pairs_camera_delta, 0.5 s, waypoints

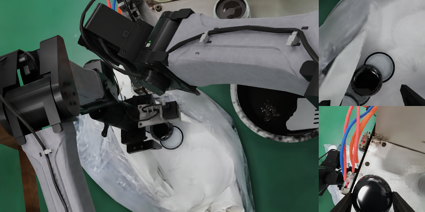R -6 -98 718, -1 -26 96, 88 -45 -11, 59. L -8 53 1023, 61 27 75, 4 93 -37, 87. Camera 1013, -25 -30 -92

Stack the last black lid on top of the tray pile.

R: position x=+1 y=+9 z=+18 rotation rx=-2.1 ry=-0.9 rz=+0.0 grip=-7 | L: position x=+8 y=-1 z=+19 rotation rx=+2.1 ry=-0.9 rz=-0.3 grip=+1
